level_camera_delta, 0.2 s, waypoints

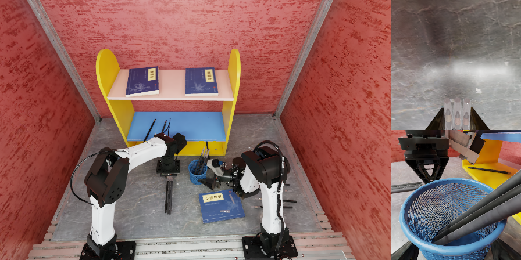R 32 802 431, -95 18 24, 24 2 97, 80. L -123 799 414, -4 100 -4, 100 4 4, 28. Camera 855, 0 75 66, 100 0 0

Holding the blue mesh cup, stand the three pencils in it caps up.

R499500500500500499494 L523447514519507492495
